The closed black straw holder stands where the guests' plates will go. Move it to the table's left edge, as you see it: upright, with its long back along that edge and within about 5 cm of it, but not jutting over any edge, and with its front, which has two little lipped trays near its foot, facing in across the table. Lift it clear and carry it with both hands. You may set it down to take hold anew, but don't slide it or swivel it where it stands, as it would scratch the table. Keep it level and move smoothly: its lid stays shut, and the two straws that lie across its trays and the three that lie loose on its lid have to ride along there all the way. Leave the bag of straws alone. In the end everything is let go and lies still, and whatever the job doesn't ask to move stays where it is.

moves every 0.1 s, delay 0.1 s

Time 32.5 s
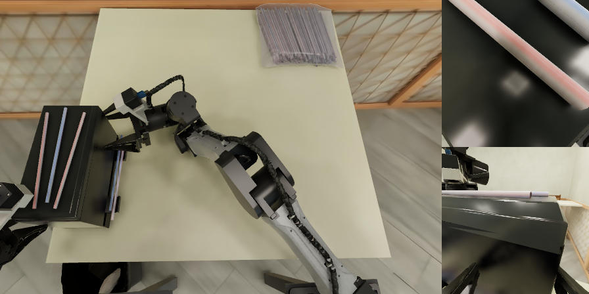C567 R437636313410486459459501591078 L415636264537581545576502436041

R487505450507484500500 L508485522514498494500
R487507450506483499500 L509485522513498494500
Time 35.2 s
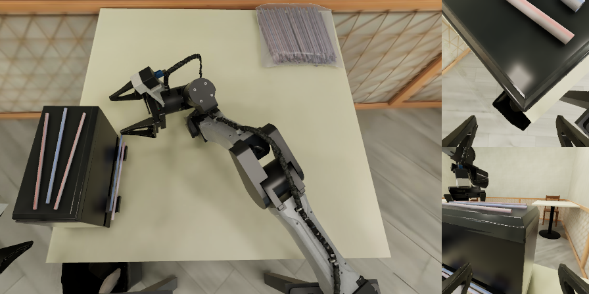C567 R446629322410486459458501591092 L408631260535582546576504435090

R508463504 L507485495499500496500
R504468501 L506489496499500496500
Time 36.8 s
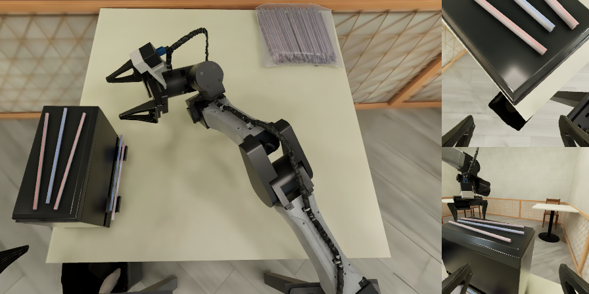C567 R449616323411486458457499590092 L410627259538581545576500435093

R499508501
R499508501
R499507501
R499507501
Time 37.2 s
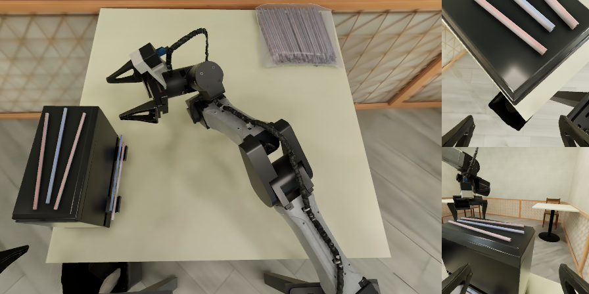C567 R449617323410486458457500590092 L410627259538581545576500435093

R500504500
hold
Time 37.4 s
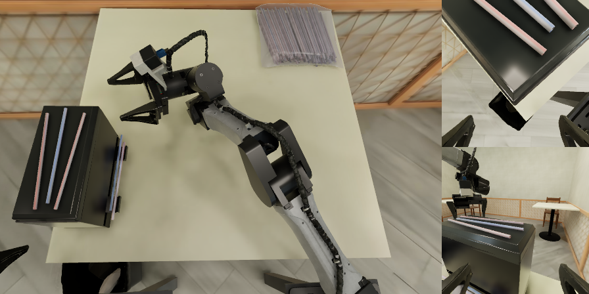C567 R449618323410486458457501590092 L410627259538581545576500435093

R500498500
R500498500
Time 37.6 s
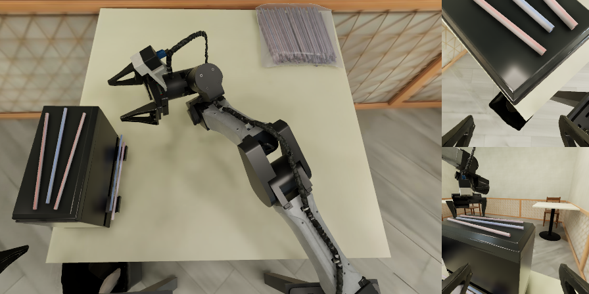C567 R449619323410486458457501590092 L410627259538581545576501435093

R500498500
R500498500
R500498500
R500498500
R500498500
R500498500
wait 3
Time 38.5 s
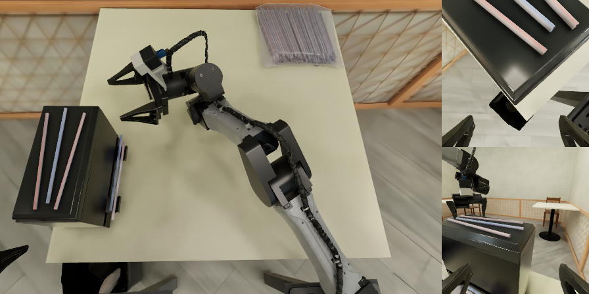C567 R449618323410486458457500590092 L410627259538581545576501435093

hold
hold
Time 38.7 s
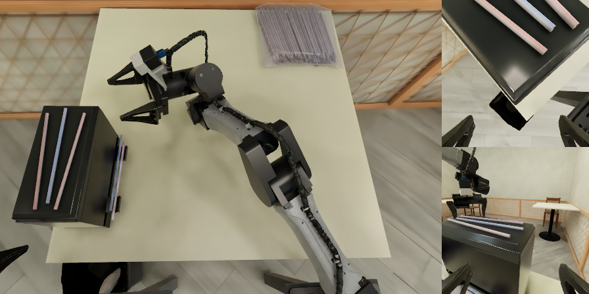C567 R449618323410486458457500590092 L410627259538581545576501435093

hold
hold
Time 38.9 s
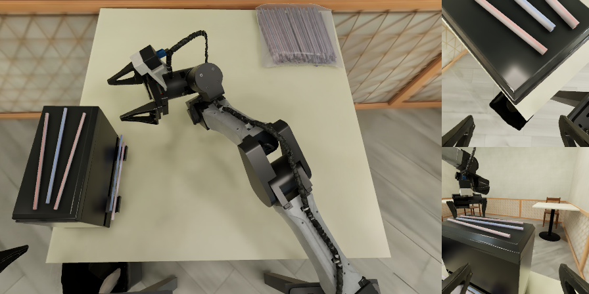C567 R449618323410486458457500590092 L410627259538581545576501435093

done
